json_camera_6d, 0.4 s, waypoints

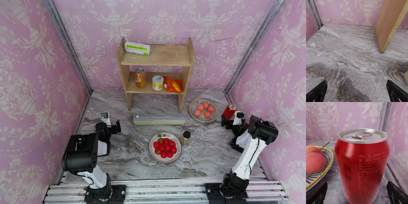R 535 101 1022, -5 -70 72, 100 -3 4, 94. L -272 128 945, -4 -48 88, 100 -8 1, 94. Camera 885, 0 -65 -76
{"right": {"position": [0.535, 0.101, 1.022], "rotation": [0.010, -0.716, -0.698, 0.999, -0.027, 0.042], "gripper": 0.094}, "left": {"position": [-0.272, 0.128, 0.945], "rotation": [-0.065, -0.876, -0.477, 0.997, -0.077, 0.007], "gripper": 0.094}}

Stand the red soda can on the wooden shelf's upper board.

{"right": {"position": [0.539, 0.079, 1.040], "rotation": [0.012, -0.691, -0.723, 1.000, -0.002, 0.018], "gripper": 0.094}, "left": {"position": [-0.272, 0.128, 0.945], "rotation": [-0.065, -0.876, -0.477, 0.997, -0.077, 0.007], "gripper": 0.094}}
